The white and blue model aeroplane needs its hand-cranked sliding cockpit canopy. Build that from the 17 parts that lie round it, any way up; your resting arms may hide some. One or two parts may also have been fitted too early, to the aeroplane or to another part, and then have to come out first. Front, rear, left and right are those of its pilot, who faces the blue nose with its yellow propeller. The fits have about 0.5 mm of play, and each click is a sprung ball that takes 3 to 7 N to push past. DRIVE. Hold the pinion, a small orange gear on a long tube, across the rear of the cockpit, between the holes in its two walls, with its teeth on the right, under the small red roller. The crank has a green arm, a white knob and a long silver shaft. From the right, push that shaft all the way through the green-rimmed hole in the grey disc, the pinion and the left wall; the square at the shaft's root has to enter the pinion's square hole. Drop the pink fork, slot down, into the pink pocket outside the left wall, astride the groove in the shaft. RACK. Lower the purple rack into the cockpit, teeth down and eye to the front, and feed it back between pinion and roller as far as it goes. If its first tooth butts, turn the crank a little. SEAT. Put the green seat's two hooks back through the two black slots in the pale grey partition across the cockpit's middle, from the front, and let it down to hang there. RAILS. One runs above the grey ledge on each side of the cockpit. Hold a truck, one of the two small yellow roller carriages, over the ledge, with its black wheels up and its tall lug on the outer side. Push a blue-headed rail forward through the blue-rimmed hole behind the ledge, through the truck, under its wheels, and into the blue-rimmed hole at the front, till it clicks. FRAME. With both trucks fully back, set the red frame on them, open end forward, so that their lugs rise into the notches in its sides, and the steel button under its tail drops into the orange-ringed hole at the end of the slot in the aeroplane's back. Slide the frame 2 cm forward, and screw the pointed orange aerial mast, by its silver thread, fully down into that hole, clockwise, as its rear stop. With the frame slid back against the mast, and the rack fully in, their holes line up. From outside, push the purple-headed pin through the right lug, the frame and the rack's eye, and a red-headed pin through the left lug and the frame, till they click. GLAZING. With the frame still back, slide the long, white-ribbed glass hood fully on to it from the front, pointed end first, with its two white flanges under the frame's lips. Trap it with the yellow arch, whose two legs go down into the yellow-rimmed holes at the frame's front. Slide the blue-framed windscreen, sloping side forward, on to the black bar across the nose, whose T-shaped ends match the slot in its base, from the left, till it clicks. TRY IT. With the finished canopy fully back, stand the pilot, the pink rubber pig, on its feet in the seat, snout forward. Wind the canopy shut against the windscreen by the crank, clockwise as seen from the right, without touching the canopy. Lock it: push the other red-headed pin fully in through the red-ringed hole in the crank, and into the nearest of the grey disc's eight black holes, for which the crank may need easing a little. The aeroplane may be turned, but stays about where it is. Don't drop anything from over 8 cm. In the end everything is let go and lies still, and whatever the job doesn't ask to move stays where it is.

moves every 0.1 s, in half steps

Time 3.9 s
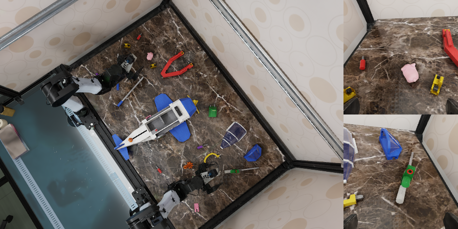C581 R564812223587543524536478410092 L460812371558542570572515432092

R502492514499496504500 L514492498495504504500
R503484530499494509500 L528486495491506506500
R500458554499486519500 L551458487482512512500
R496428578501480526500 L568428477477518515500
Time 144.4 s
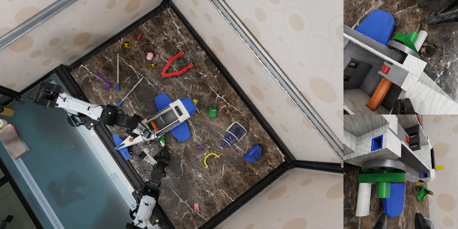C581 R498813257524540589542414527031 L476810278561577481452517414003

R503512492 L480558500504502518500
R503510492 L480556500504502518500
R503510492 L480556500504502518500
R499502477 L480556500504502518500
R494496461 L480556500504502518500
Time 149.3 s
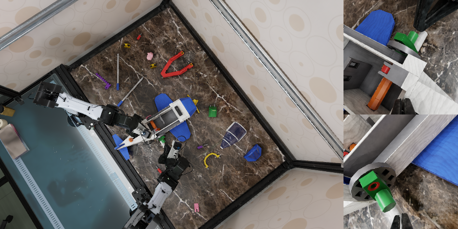C581 R499822259478561577588546489003 L476810278561577481452517414003

L480558500504502518500
L478558499504502518500
R498500506 L480556500504502518500
R496500509 L480556500504502518500
R493500513 L480556500504502518500
R496498516 L480556500504502518500
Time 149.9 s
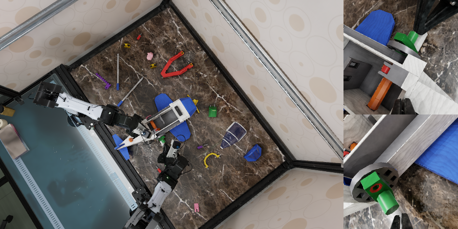C581 R497822260477561576588547489003 L476810278561577481452517414003

R496496519 L480556500504502518500
R498496516 L480556500504502518500
R500494517 L480556500504502518500
R500492517 L478556499504502518500
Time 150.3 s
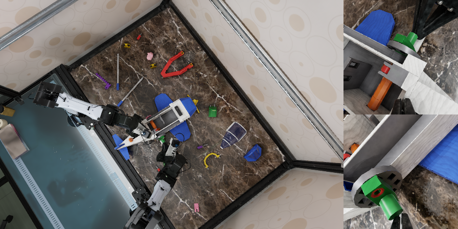C581 R496823261478562576588547488003 L476810278561577481452517414003

R501492516 L480556500504502518500
R501490516 L480558500504502518500
R500488514507498500500 L480558500504502518500
R500486514508498499500 L478556499504502518500
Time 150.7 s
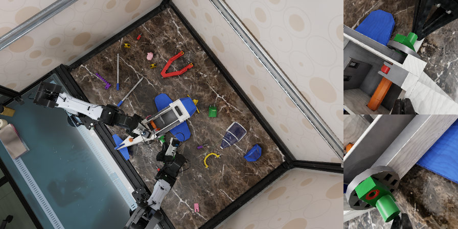C581 R496824262479563575587547486003 L476810278561577481452517414003

R500486514508498499500 L478556499504502518500
R500486514508496499500 L478556499504502518500
R500486514508496499500 L478558499504502518500
R500486514510496497500 L478558499504502518500
R500486514510496497500 L480558500504502518500
R500484514510496497500 L480558500504502518500
R504486505510496497500 L478558499504502518500
R508486499510496497500 L478556499504502518500
R517486483508496496500 L478556499504502518500
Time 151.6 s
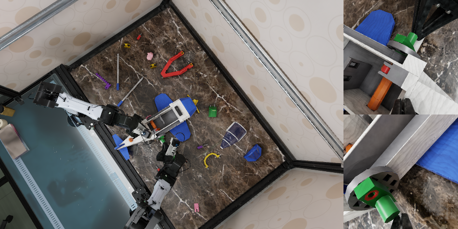C581 R497824262479562575587547486003 L476810278561577481452517414003

R525486469507494497500 L478558499504502518500
R521490464506496499500 L478558499504502518500
R510490465506494499500 L478558499504502518500
R496492478504492501500 L478558499504502518500
